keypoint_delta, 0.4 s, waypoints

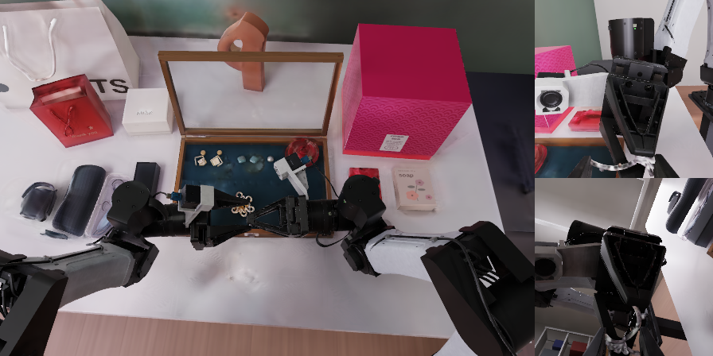R -24 629 258, -100 -1 -6, -3 96 27, 26. L -42 629 267, 100 1 8, 8 7 -99, 46. Camera 807, 0 88 48, 100 0 0

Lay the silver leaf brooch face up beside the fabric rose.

R500502501500507500500493496 L500499500501500482499496518
